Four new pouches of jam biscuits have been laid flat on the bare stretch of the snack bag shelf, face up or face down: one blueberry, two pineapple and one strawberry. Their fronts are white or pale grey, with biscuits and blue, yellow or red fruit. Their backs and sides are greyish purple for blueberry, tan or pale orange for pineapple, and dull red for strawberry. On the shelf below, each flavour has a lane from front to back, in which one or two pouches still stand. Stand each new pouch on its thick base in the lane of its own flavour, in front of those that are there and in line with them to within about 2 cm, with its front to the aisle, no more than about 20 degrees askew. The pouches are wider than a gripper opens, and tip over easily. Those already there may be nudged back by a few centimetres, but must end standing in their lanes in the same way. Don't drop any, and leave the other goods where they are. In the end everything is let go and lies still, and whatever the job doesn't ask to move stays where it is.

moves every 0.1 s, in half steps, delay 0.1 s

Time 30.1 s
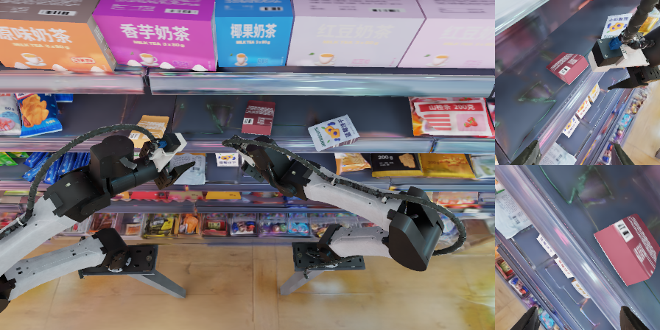C561 R506682362471560574557449564063 L465649341568539562556527422058

R345480526562492458507 L437410458511496497500
R348476523563496459507 L462448475506496500500
R351478518566498459500 L479476487503498503500
R353480514563502459506 L493490493500502503500
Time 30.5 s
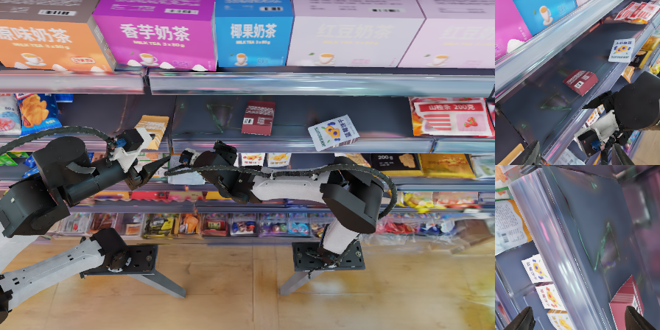C561 R477684364473546585534422553071 L455633335568530567560530426058

R355484511562504458500 L499486493501502499500
R358486508558508459506 L503496494500504500500
R363488504555510459500 L506508497497504503500
R377496499546510464506 L504508499
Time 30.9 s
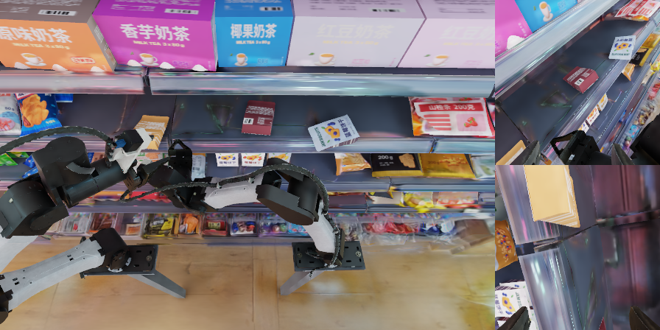C561 R448685365476525594515405529078 L455634334568531567560530426058

R390504495538508467500 L506508497
R431506497525508477500 L506508497
R460506502517508483500 L506508497
R491506503509508489500 L504506499
